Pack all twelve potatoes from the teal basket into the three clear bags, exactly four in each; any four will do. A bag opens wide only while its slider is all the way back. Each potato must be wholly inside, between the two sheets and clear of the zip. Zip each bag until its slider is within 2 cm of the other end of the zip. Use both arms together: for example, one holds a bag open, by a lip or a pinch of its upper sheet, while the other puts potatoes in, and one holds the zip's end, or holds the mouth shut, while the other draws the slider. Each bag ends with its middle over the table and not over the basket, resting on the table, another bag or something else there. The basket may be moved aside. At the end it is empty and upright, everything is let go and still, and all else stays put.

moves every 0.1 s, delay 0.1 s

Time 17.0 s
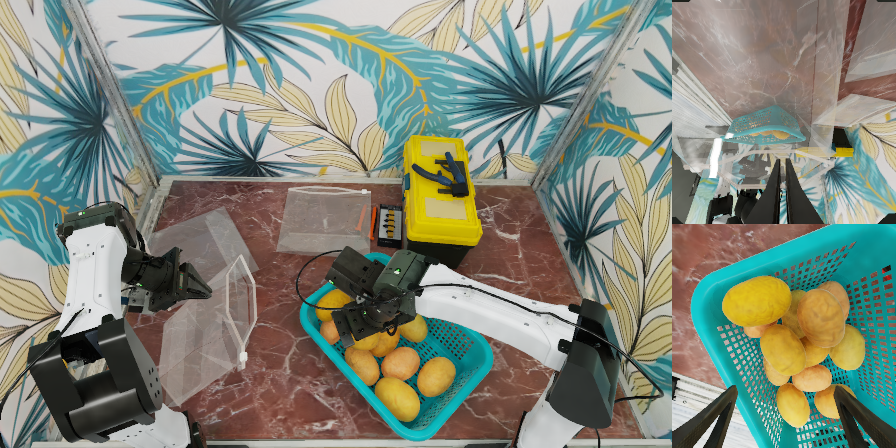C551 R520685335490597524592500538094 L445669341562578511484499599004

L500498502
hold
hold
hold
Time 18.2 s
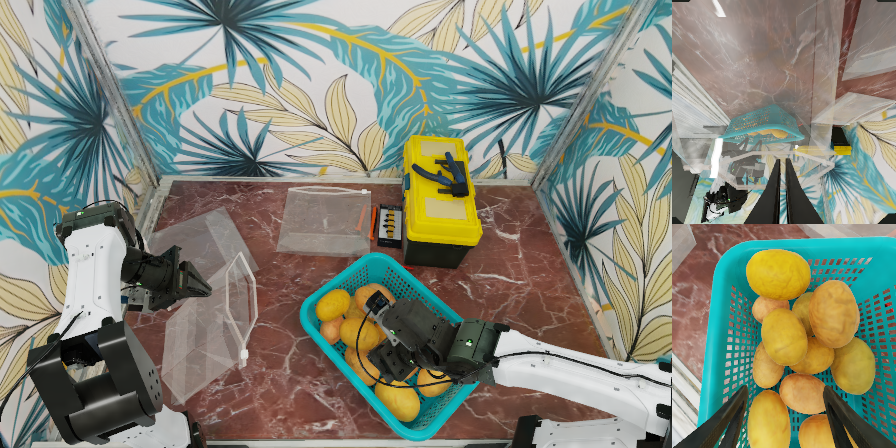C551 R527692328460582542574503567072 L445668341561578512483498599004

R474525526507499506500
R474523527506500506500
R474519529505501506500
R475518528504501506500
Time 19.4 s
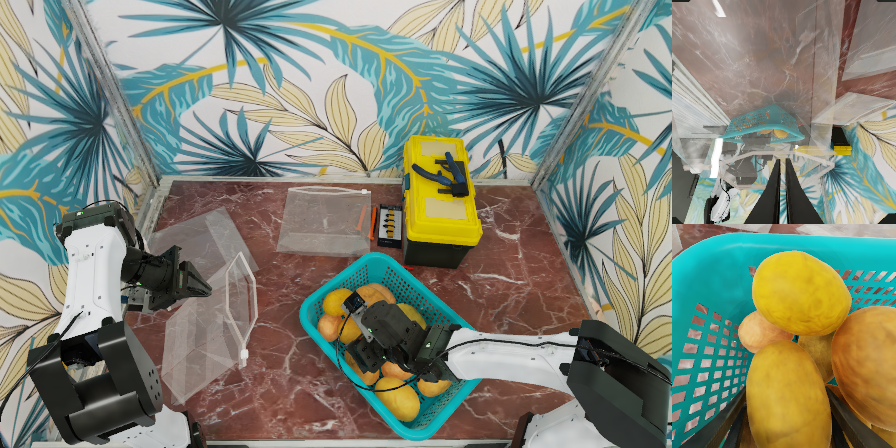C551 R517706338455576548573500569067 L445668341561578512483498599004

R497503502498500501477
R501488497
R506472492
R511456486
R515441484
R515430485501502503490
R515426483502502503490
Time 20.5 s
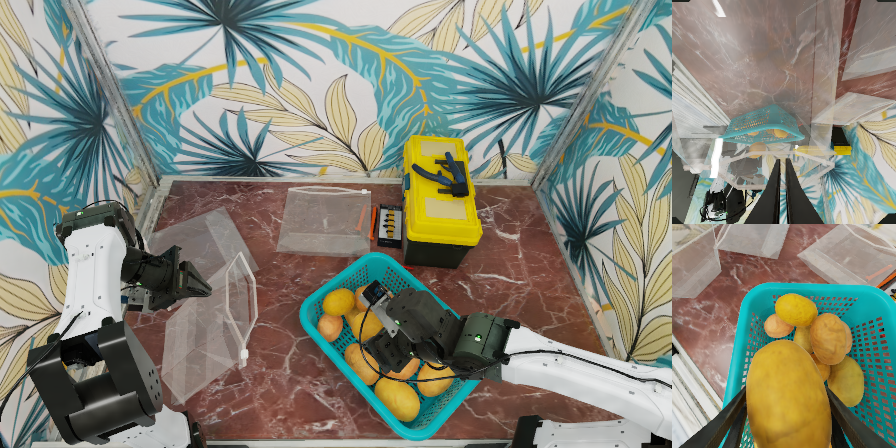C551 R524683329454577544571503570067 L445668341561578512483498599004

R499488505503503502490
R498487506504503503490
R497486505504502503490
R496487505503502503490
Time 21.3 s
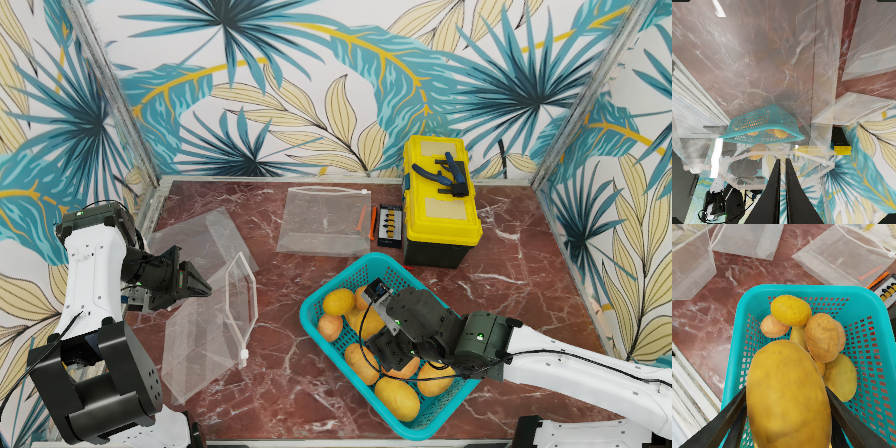C551 R525681330455576547573501568067 L445668341561578512483498599004

hold
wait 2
R479489506502482504490
R459478510505465508490
R439471514508451512490
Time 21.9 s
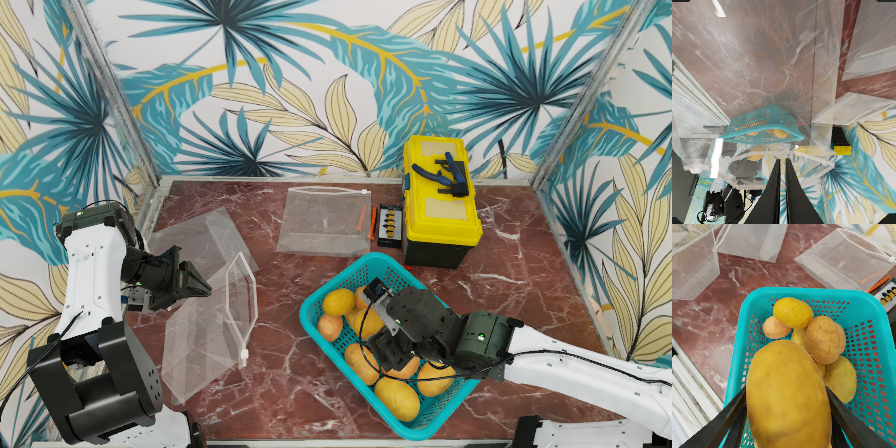C551 R522679331452575545569501572067 L445668341561578512483498599004

R429470514510443513490
R422473509514442516490
R419474506518443519490
R419475505521446522490
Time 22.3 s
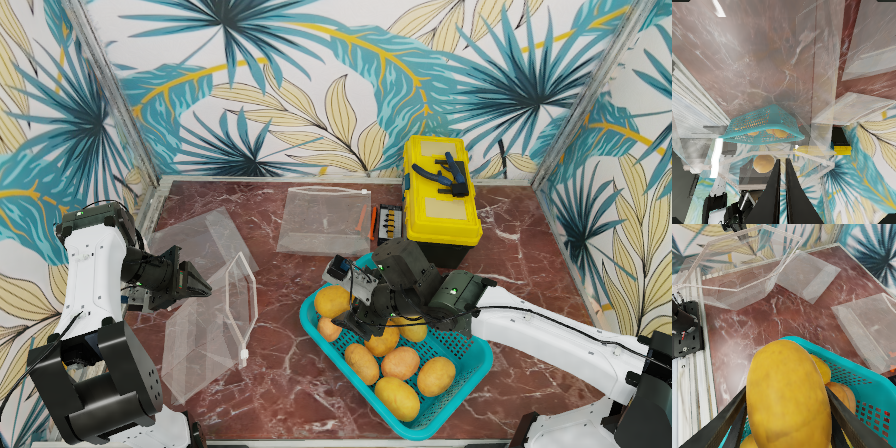C551 R503670339429566524531499595067 L445668341561578512483498599004

R419474506522448523490
R424478506522452524490
R429484504521455523490
R442503495514467517490
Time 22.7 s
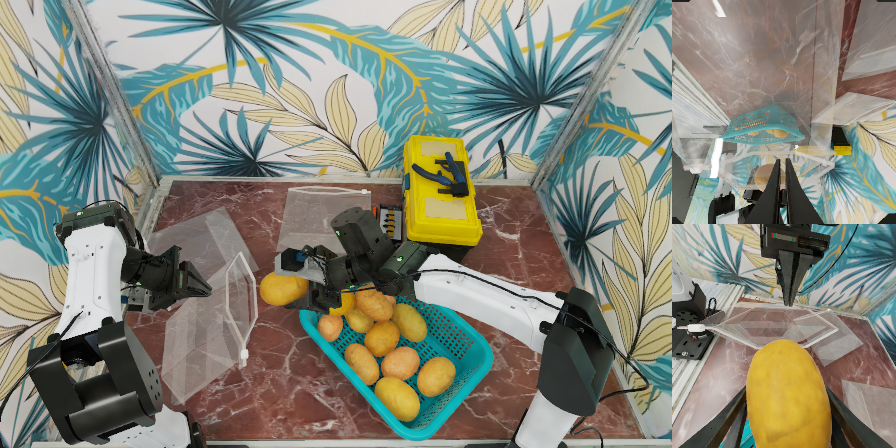C551 R477664344413549499489481598067 L445668341561578512483498599004

R450520489507477511490
R461532484502486506490
R462534480500489504490
R464532481500492504490
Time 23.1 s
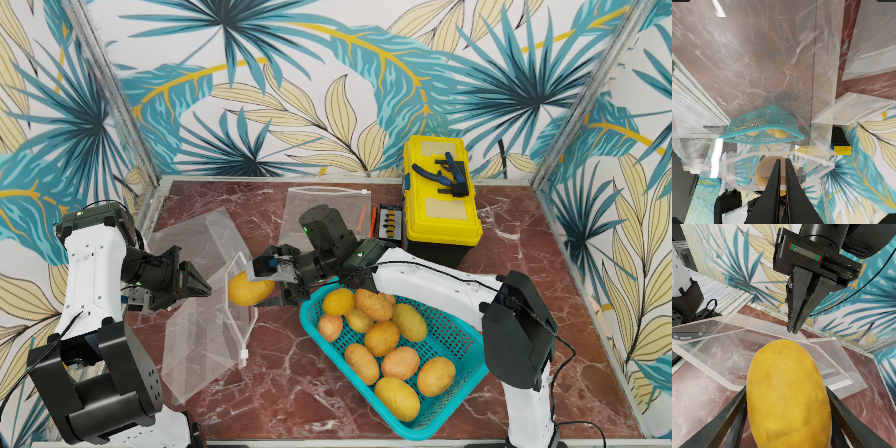C551 R463670344410542488474471592067 L445668341561578512483498599004

R465528485500494504490
R463527485500496504490
R465529488500497503490
R465532489499498503490
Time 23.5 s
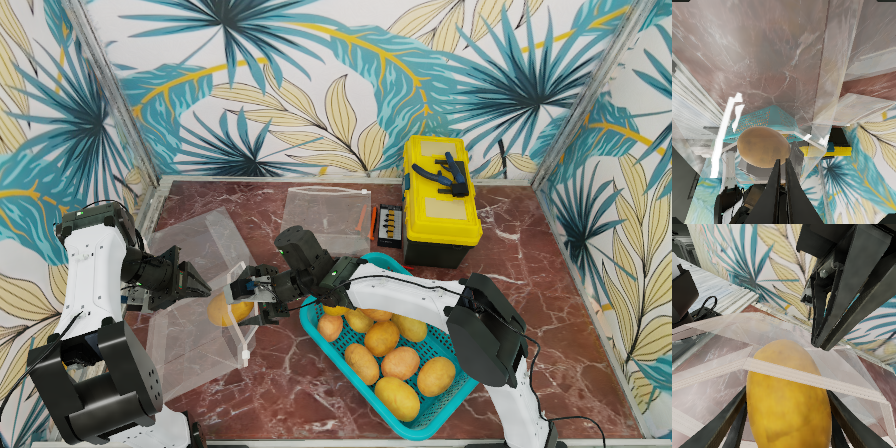C551 R453679339410541484470470590067 L445668341561578512483498599004

R466534489499498502490
R477526492
R487518494
R494510494498498501490 L502499501
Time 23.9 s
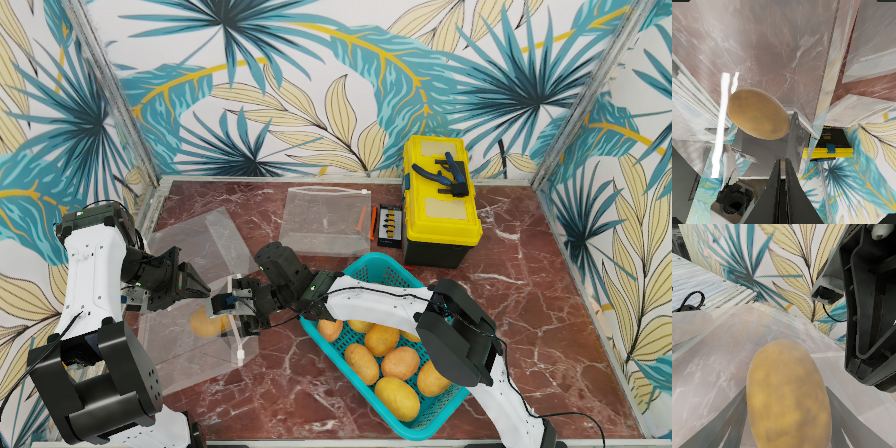C551 R444686337410540484470469590067 L444668341560579511484498599004

R495508493498497501490 L502498501
R496509493498497501514 L502498501
R497509492498497500514 L503498501
R498508492498497500512 L503498501
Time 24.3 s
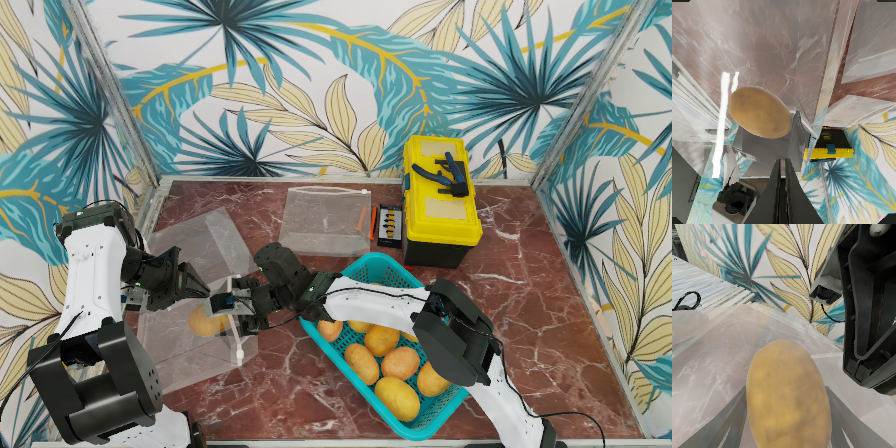C551 R443687337409539484471468590071 L444669341559580512484497599004

R499506494499499499505 L504498500499499496497
R500506495499499499505 L504497499499499496497
R500507494499499499505 L505497499499499496497
R515493500499499498505 L506497499499499496497
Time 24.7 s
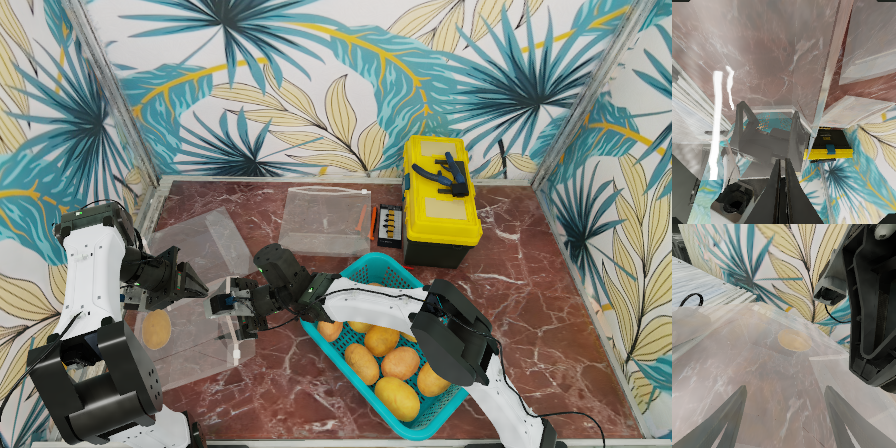C551 R443687337409538483470469590075 L443669341558580512485496599004

R530480504499499498505 L506497499499499496497
R544467508499499498505 L505497499499498496497
R555457513500500498505 L503498501500498497497
R561451516 L497501503
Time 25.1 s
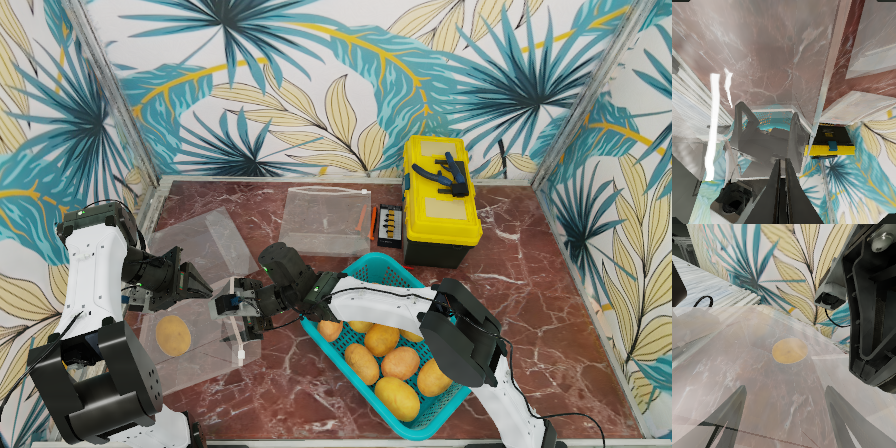C551 R447684335410539481468470590076 L446667340564576511484499599004

R566450521 L491506503502500506497
R572468519495509495506 L490507501501501507497
R575494513489517489506 L492507498500502506497
R581520510484525483509 L494506496498502505497
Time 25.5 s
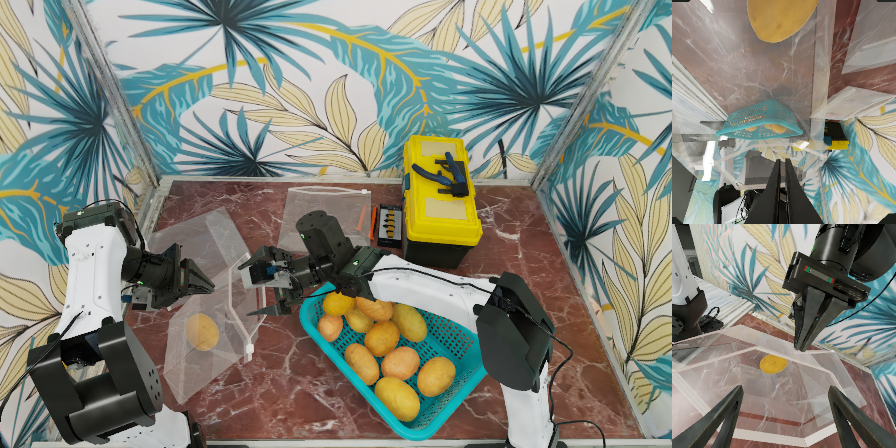C551 R463666342407535487474467591084 L446667342564575514482497598004

R584529513482531481506 L496505495498502504497
R587528517482537480505 L498503495498501503497
R589525521482541480500 L499502496
R590524522481543480500 L499502496
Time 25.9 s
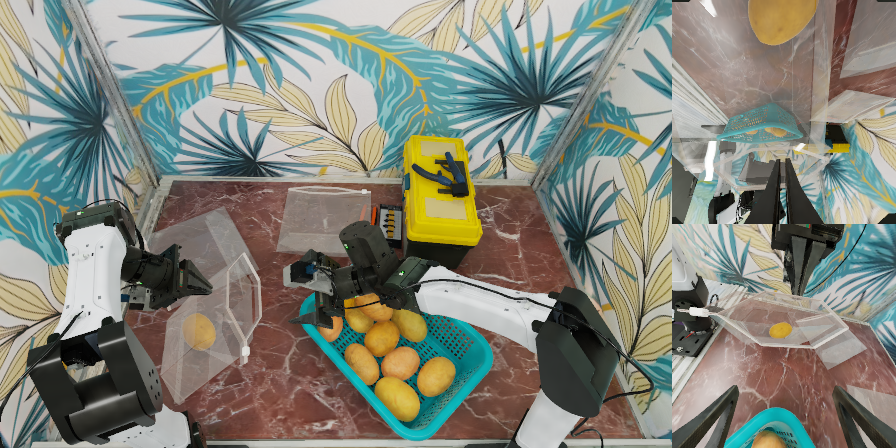C551 R484671343412547503495483598092 L445667342562577514483497598004

R591527519480544479500 L500502497
R590534516480541479500 L500501497
R589540513481537480500 L501501498
R586546509482533481500 L501501498
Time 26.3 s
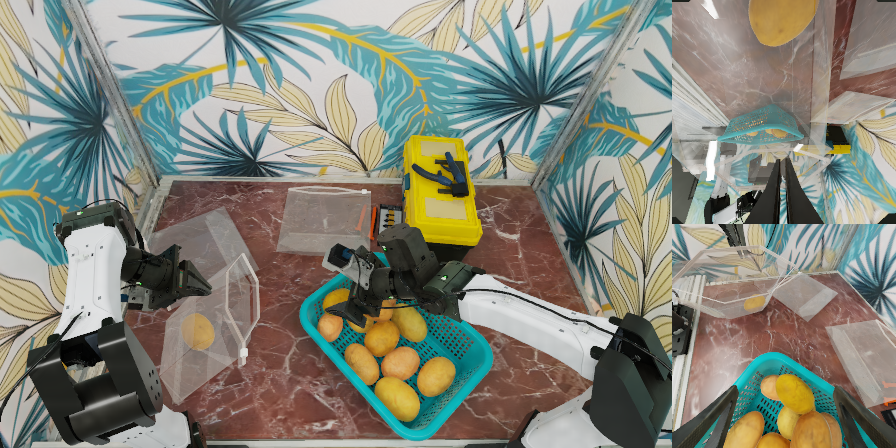C551 R505674349424560527530496595092 L445668342561578513483496599004

R584548506484529483500 L501501498
R563537501488521487500 L501500498
R543524497492513490500
R527513495495507493500
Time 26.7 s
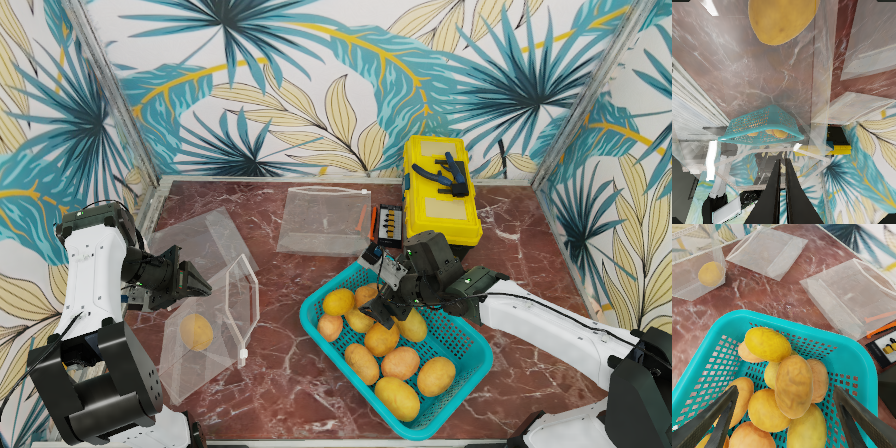C551 R523684353440571536553502585092 L445668342561578513483497599004

R522510494496505494500
R521510494496504494500
R521509494496504494500
R517509494497503495500
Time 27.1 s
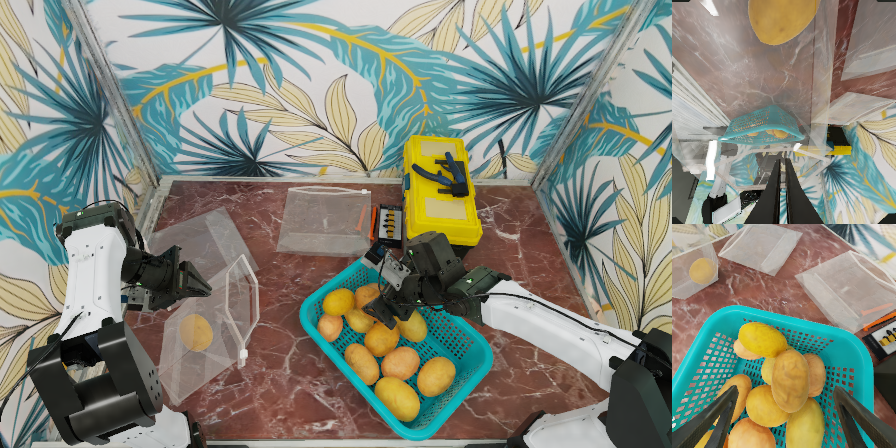C551 R525684353442573537555502583092 L445668341561578513483497599004

R513508495497502496500
R508507497498501497500
R503503499
hold
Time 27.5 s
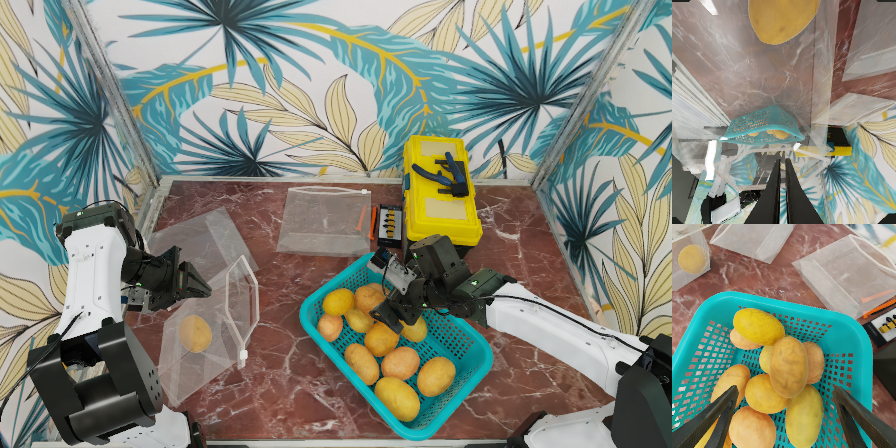C551 R529686351446576536557502582092 L445668341561578512483498599004

hold
hold
hold
R496513505500500501483
R492527509500501501483
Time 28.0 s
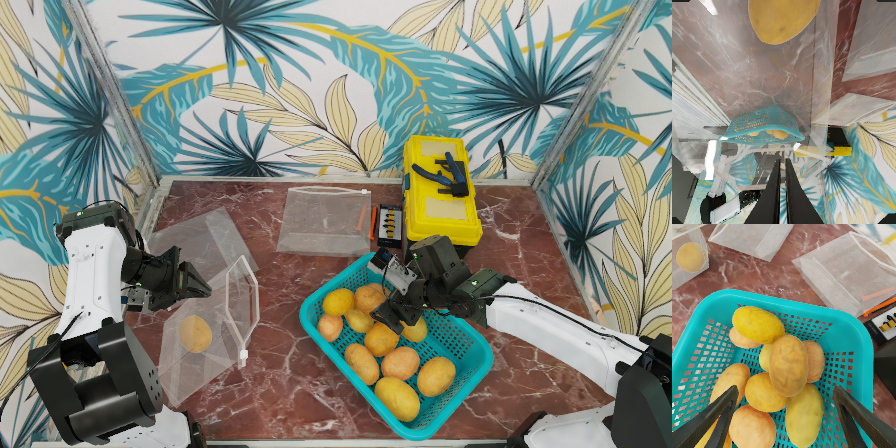C551 R529687351446576536557502582089 L445668341561578512483498599004

R492527509500501501491
R486530512
R480526517502501502500
R475527520503501503500
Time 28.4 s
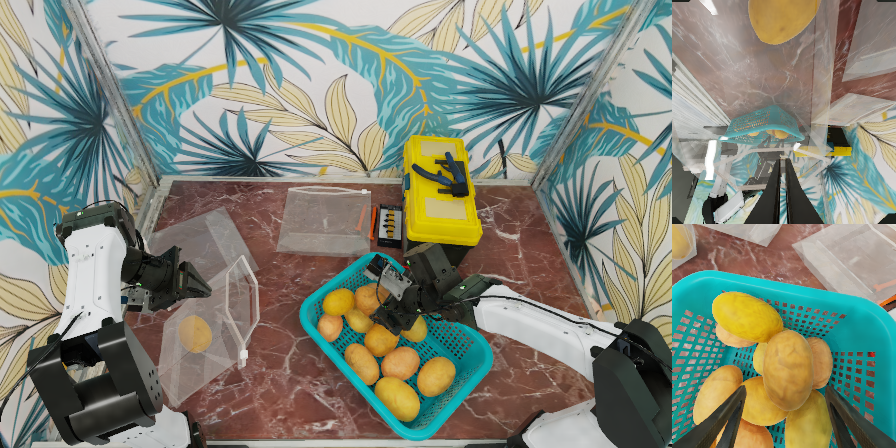C551 R528696353447578535558503581076 L445668341561578512483498599004

R475529520503501502500
R479517514503500503500
R484505509503500503500
R490501504
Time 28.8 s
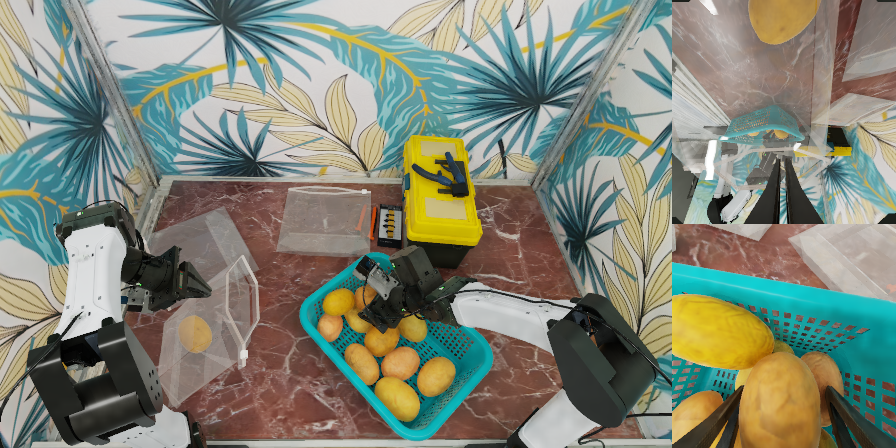C551 R524704358447577536559502581076 L445668341561578512483498599004

R492501502
R492501502501500501465
R492501502501499501465
R494502502501500501481
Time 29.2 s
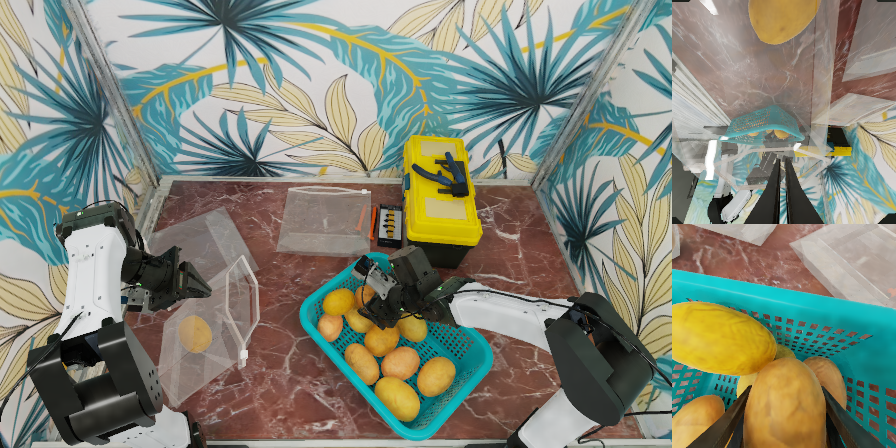C551 R522704358446576536558503581061 L445668341561578512483498599004

R497502503500500500482
R497502502500500500482
R502488498
R508474494
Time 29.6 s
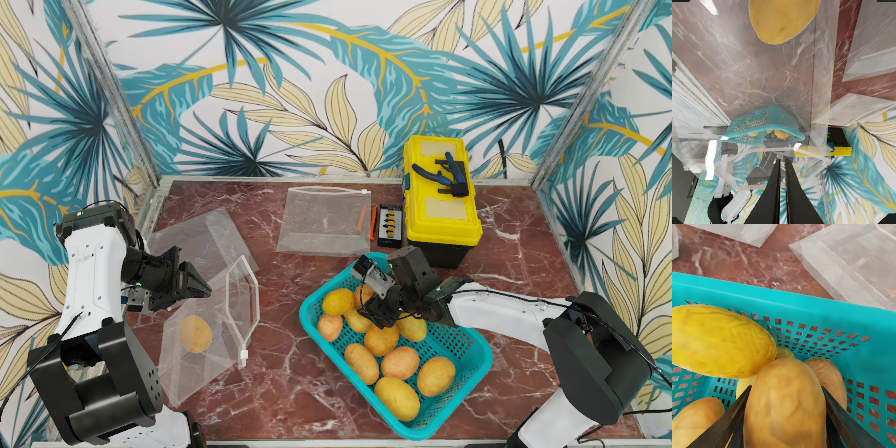C551 R522704358446576537559502581061 L445668341561578512483498599004

R513459490
R517444488
R520432487502500502490
R522429486503499503490
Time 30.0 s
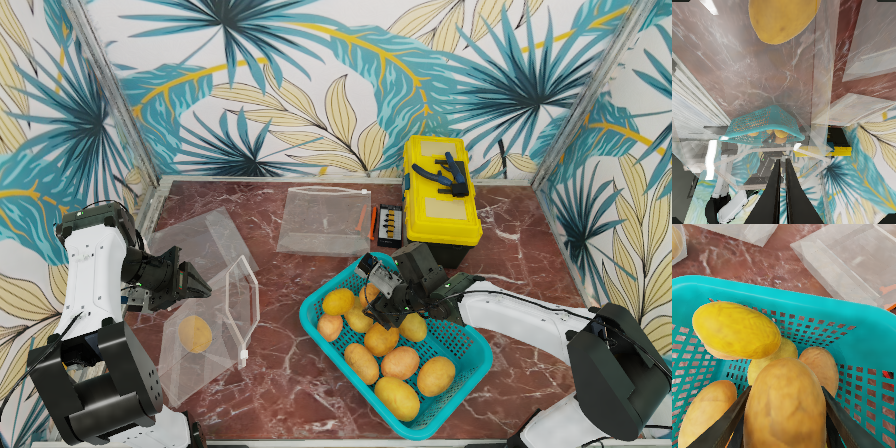C551 R525696355448577536559503581061 L445668341561578512483498599004

R518450488
R512471490
R506488492498497500490
R503492494499497500490
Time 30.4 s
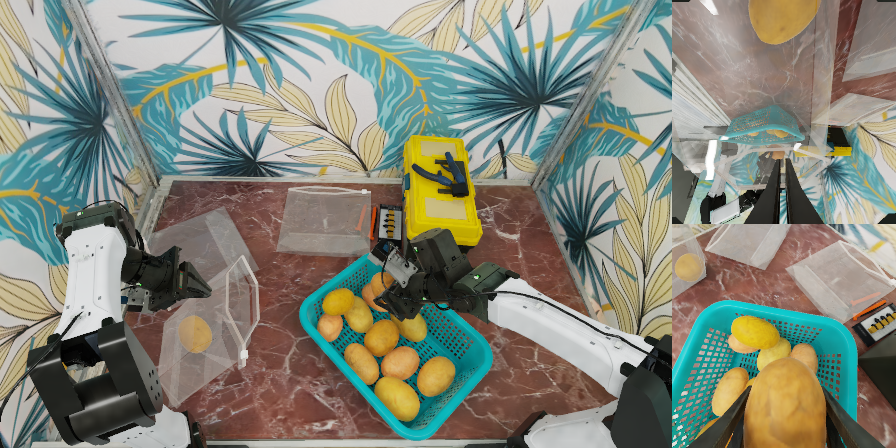C551 R529683353447576538560502580061 L445668341561578512483498599004

R501488497500497502490
R499486500502498503490
R498486501502498503490
R498488500502498503490
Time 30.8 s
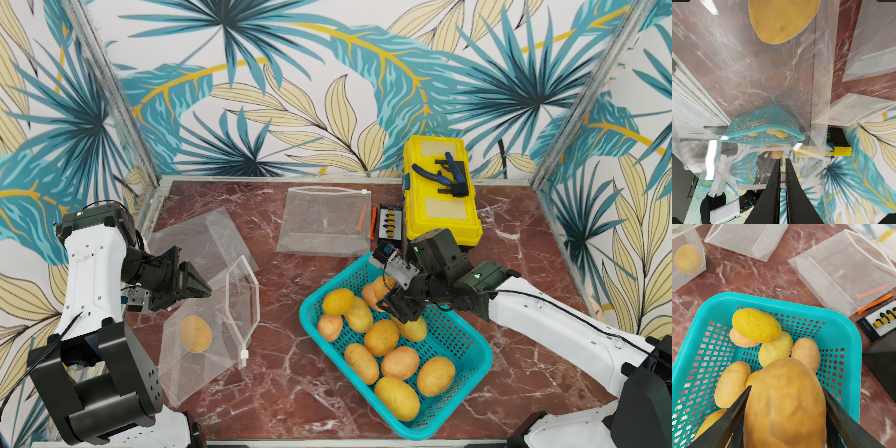C551 R530683352448578536559503581061 L445668341561578512483498599004

R499491500502499502490
R500494500
R500497500
hold
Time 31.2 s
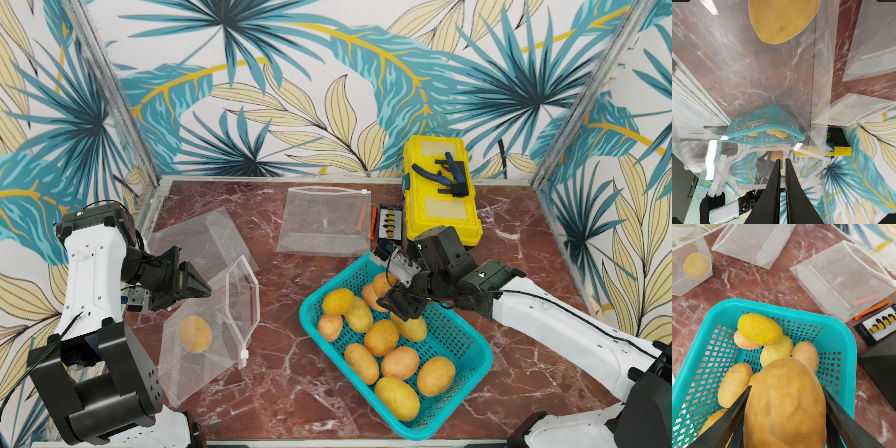C551 R530681352446576536558502581061 L445668341561578512483498599004

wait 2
R477490496489500508490
R455480492478500515490
R435475489469500522490
R427480482462500524490
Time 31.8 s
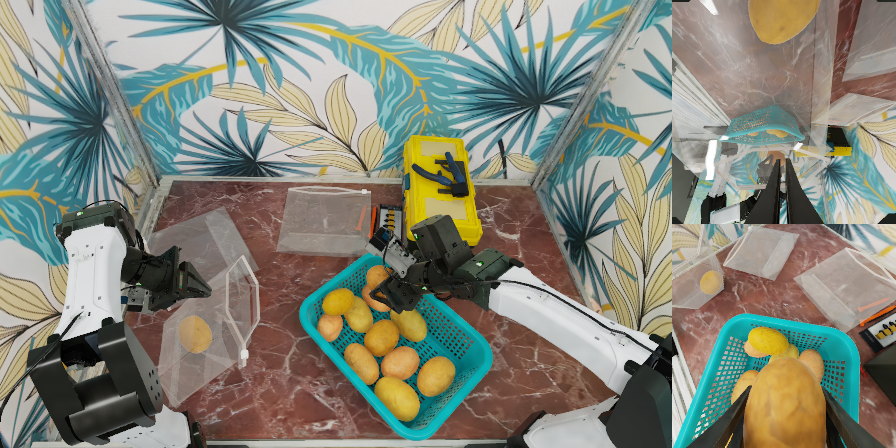C551 R523674353439573531558513581061 L445668341561578512483498599004

R427488474461499522490
R427490473462500519490
R425489475465500518490
R423487478467500519490
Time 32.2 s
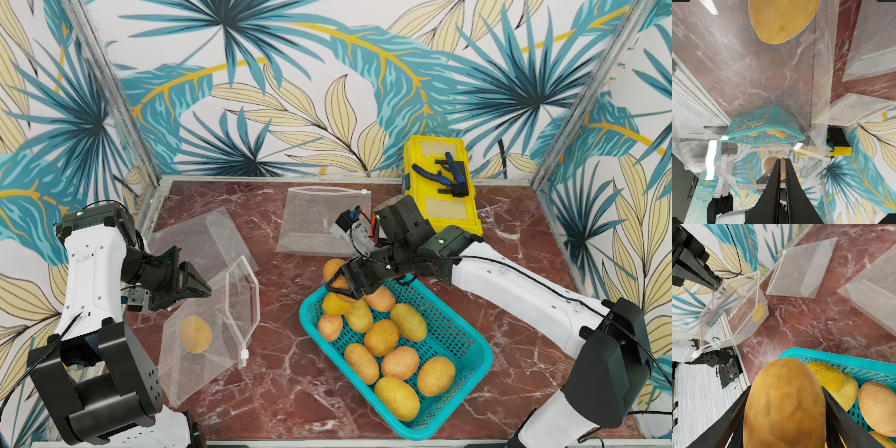C551 R501668349424564509550550571061 L445668341561578512483498599004

R422485482468501519490
R422484484469501519490
R425491486473501517490
R430499486478500515490
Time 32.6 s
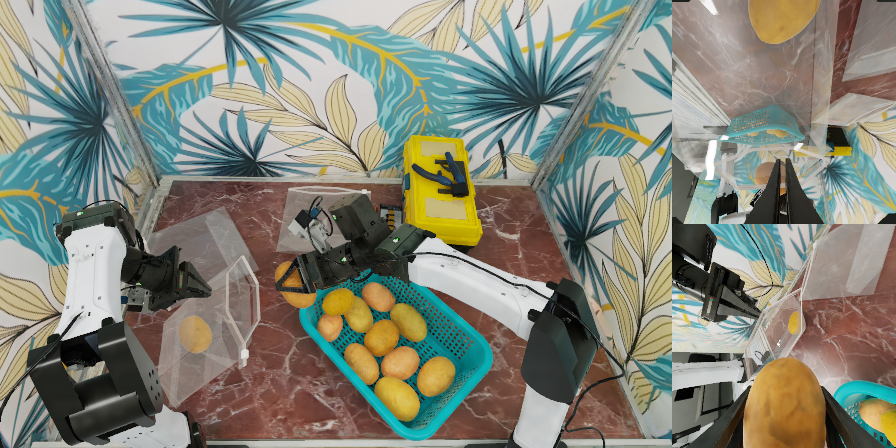C551 R478664345414550493540575552061 L445668341561578512483498599004

R440516488485500510490
R448527490491500507490
R457533491495501505490
R462534492498501504490
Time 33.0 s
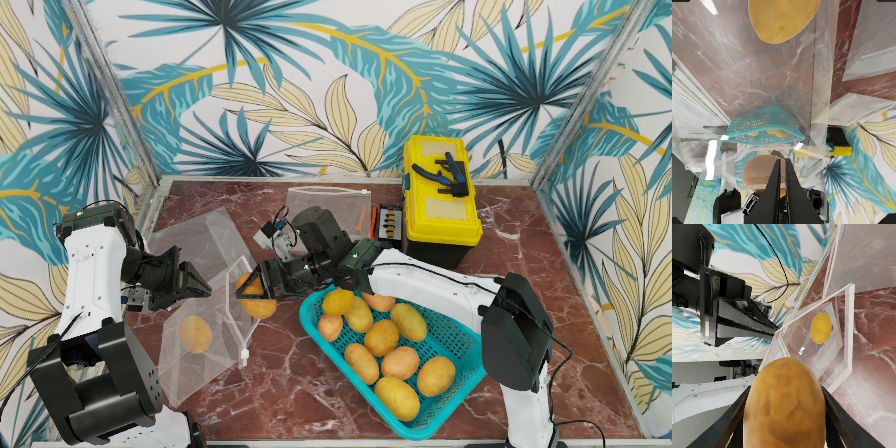C551 R461669341410542485533585540061 L445668341561579512483498599004

R465533492500501503490
R463539487 L505497499500500496497
R461545482 L509495498499500494497
R459549477 L514492497499500491497
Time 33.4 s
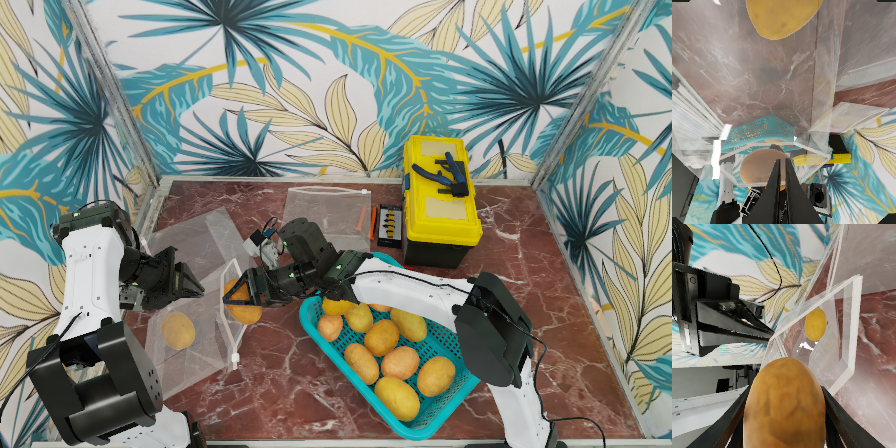C551 R454674341409538486530587539061 L440670342553583513483495598004

R457557472 L520490496498500488497
R456566468499500496490 L524488496498500485497
R466563468498499495490 L530484495498499482497
R473550469498498496490 L536482494498499479497
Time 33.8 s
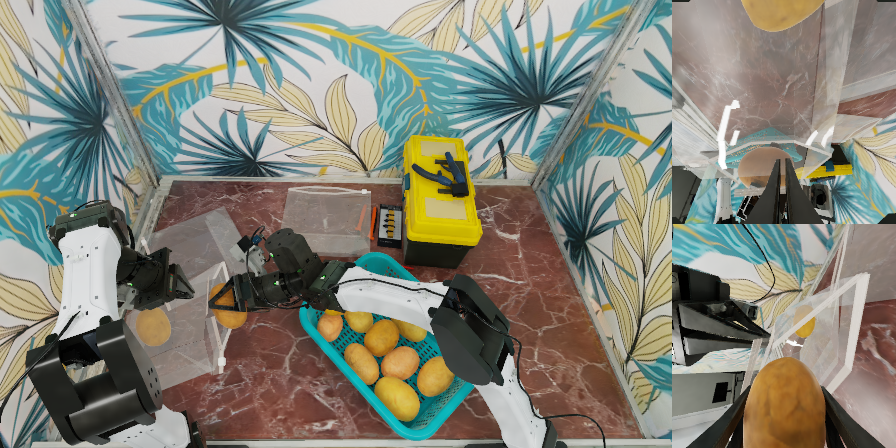C551 R447683341408538489531587539061 L436673342547587514484493598004

R478521470500496501490 L533483495498500481497
R487502483501497503490 L516489502501498489497
R489502485501498503490 L509492507503497493497
R489502485501498503490 L509492507503497493497
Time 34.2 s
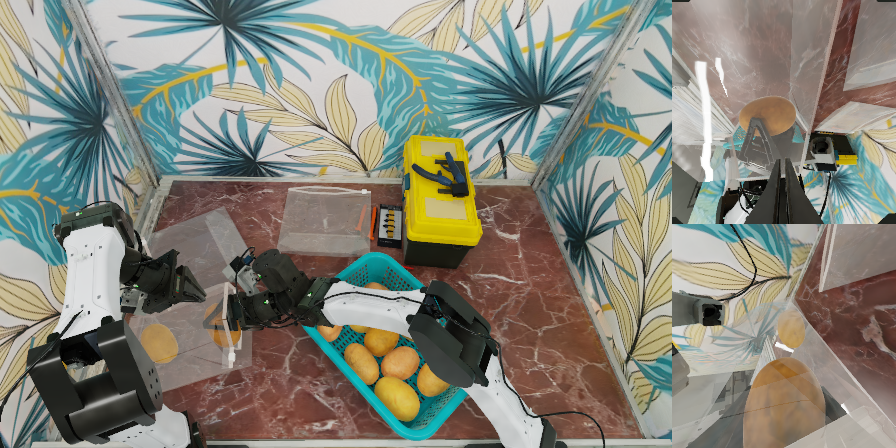C551 R443691337410541488534586537061 L442670339556582509486499599004

R489503485501498503490 L509492507503497493497
R489503484501498503490 L509492506503497493497
R489503484501498503490 L509492506503497493497
R489503485501498502490 L509493506503497493497
R489503485501498503490 L509493506503497493497
R489503485501498503490 L509493506503497493497
R489503485501497503514 L509493506503497493497
R489503485501497502514 L509493506503497493497
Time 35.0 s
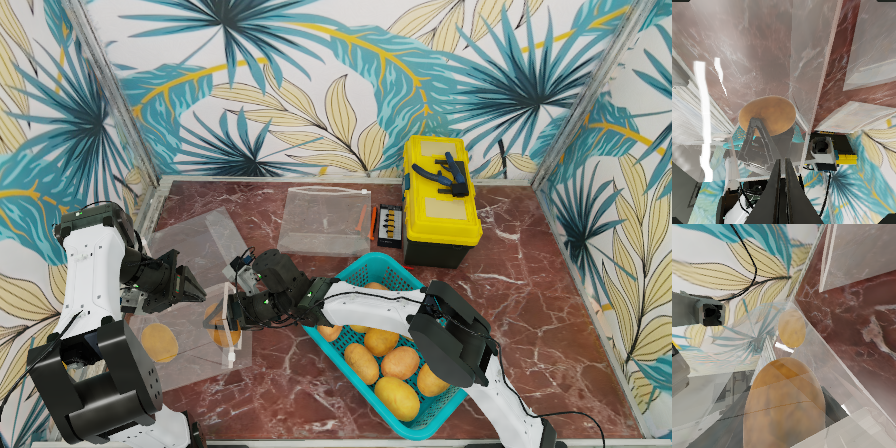C551 R443691337410541488534586537061 L442670340556582509486499599004

R489503485501497503513 L509493506503497493497
R488505480502497502505 L511491504501497492497
R488506479501497501500 L511491503501497492497
R488506479501497501500 L512491503501497491497
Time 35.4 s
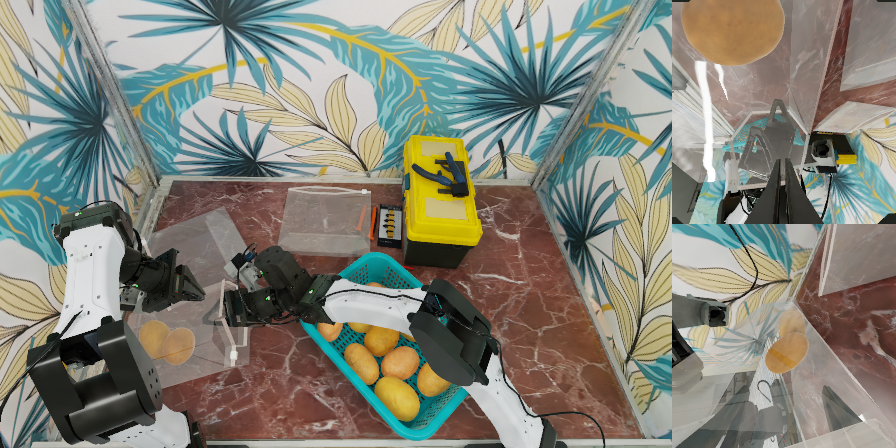C551 R444690339409540488533587537070 L442670340555583510486497599004

R488507478501497501500 L512491503501496491497
R503493483501496501500 L512491503500497491497
R518479489501496501500 L512491503500496491497
R533467493501496501500 L512491503500497491497
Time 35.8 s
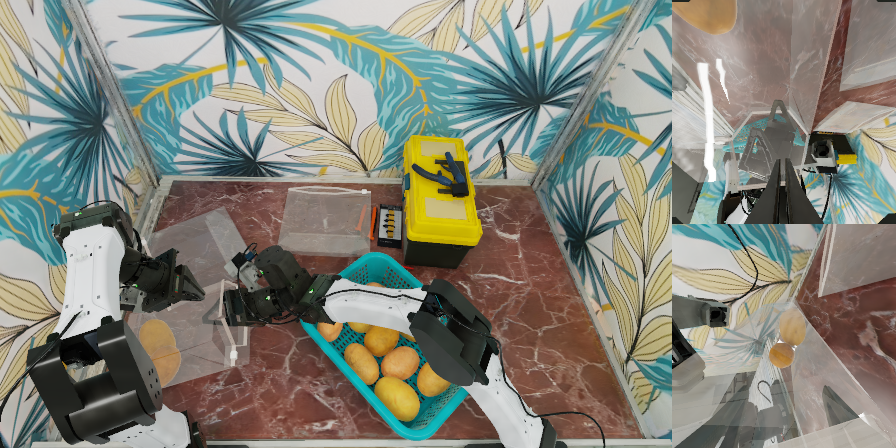C551 R444690339409540489534587537071 L442670340556582510486497599004

R542458497501496501500 L509493502500497494497
R547461497501495501500 L502498501
R551469499500495500500 L495504499499500504497
R558485494508493492507 L491508496498501507497
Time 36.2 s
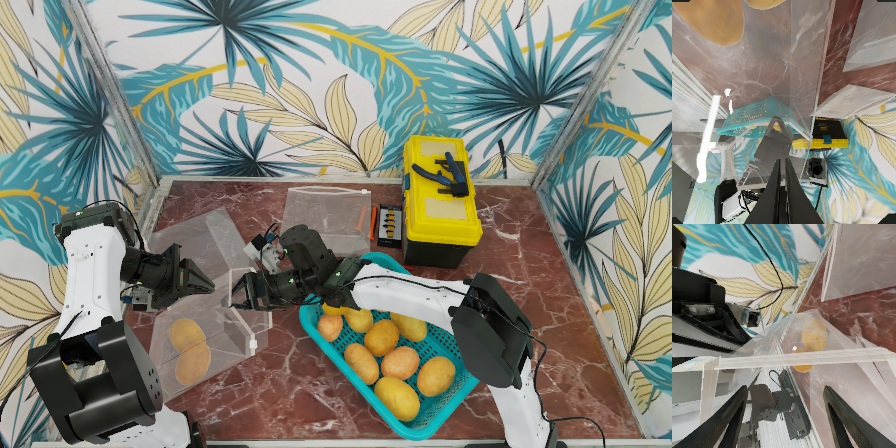C551 R457675341408538489532587538073 L447666342566574514481497598004

R564500488516490483507 L491509496498502508497
R573520482522488475511 L491508496498502507497
R581538479524488469507 L492508496498502507497
R587551479525489465510 L492507496499501506497
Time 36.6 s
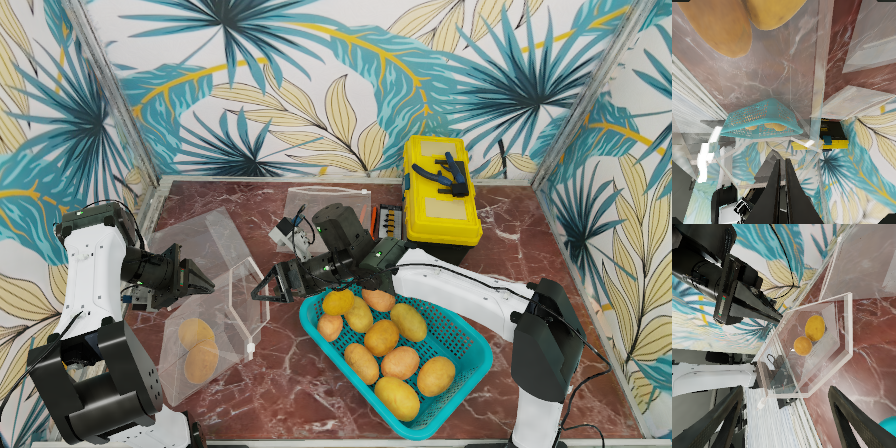C551 R474664339412546489533576556084 L446666342565575514482497598004

R590553481526490463507 L494505497499501504497
R591548483524481462505 L497503498
R592543483521473461500 L499503498
R594541483516467459500 L499502499
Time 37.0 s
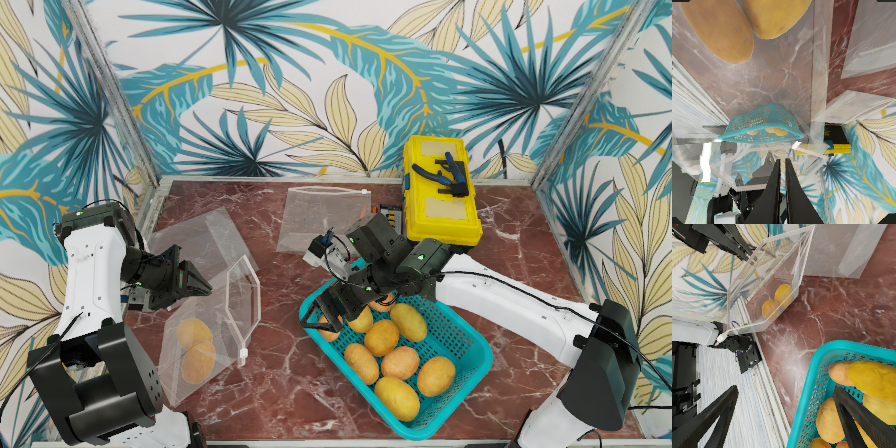C551 R497670334428570495541548577093 L445667341562578513483497599004

R595537480513463457500 L500502499
R594531476510461459500
R594527475508460461500
R594526474503462466500
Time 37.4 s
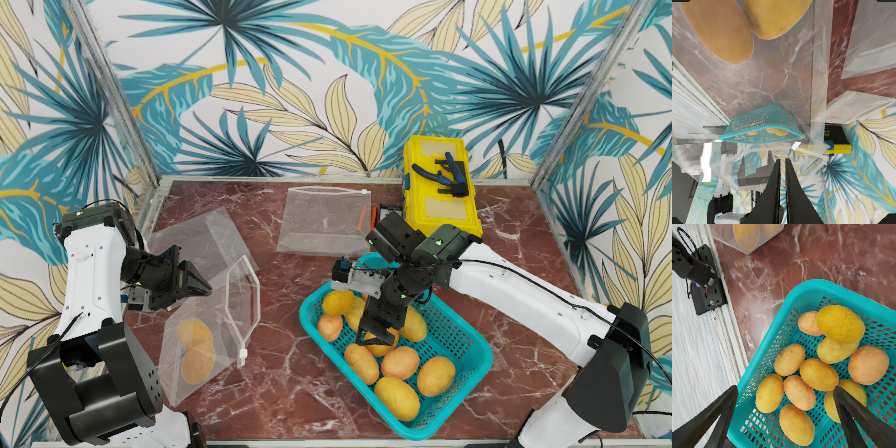C551 R520677331458590491526522594093 L445667341562578513483497599004

R593527475498464470500
R592531473493466471500
R588532472490466472500
R564525475490474478500
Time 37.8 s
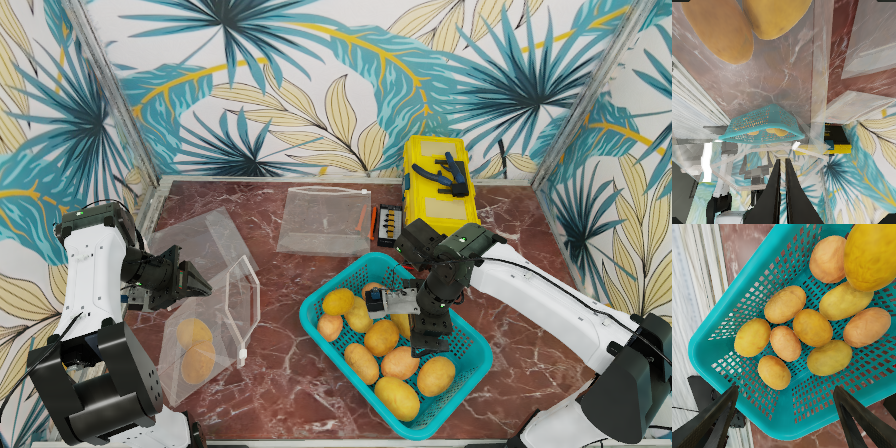C551 R542682328482597487499513599093 L445667341562578513484497599004

R542516479491482484500
R525509483493489489500
R520508484493494490500
R519508483492497490500
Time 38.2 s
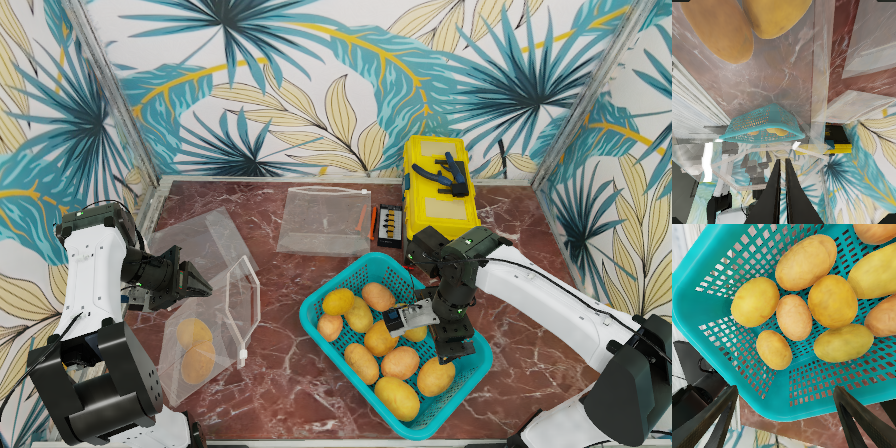C551 R551685327493598484485515598093 L445668341562577513484497599004

R519508483492498490500
R516507485493499492500
R511505489494499494500
R506503494497500497500
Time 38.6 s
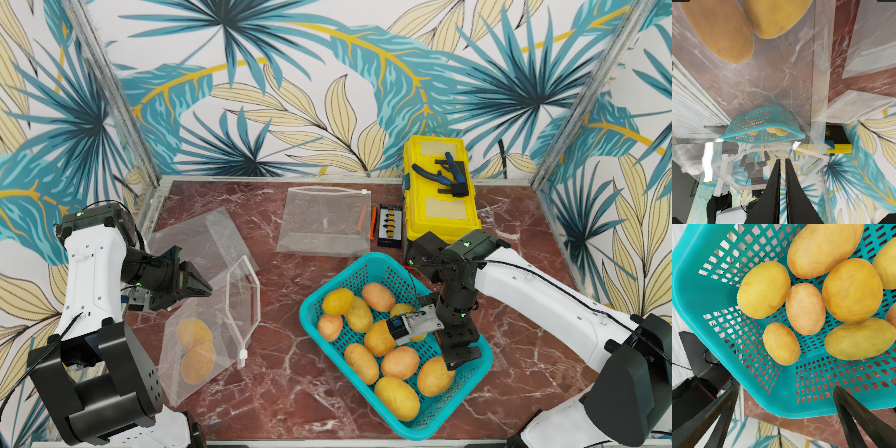C551 R554686323499598480484520597093 L445668341562577513484497599004

R502502497
R500502499
hold
hold
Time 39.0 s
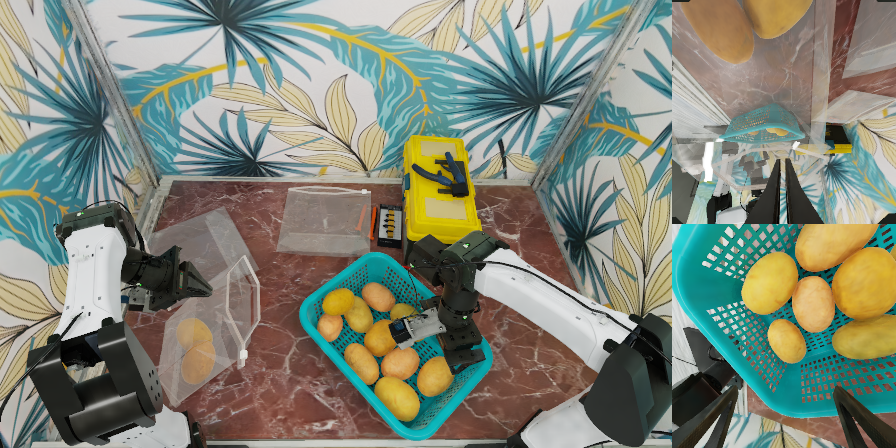C551 R556687322501598478484522596093 L445668341562577513484497599004

hold
R500515499499500500492 L499496500501498499497
R500530497499500500492 L499492501503497497497
R499533498500500500495 L500491501504496497497
R496536502502499502493 L501487500506495495497
R493538506504499503493 L502484501508495494497
